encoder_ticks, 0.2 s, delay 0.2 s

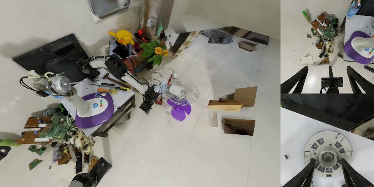R joints 12 145 126 -48 0 0, 565 -187 24, 37 8 -93, 21 -98 0, 65. L joints 12 76 99 -84 6 11, 273 350 317, 49 -1 -87, -2 -100 0, 94. Camera -120 0 700, 29 -40 -87, -81 -58 0
2188,3698,3478,1496,2050,2047,65,2185,2916,3177,1090,2119,2178,94

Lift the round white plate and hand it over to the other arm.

2188,3716,3497,1521,2049,2041,65,2185,2916,3177,1090,2119,2178,94
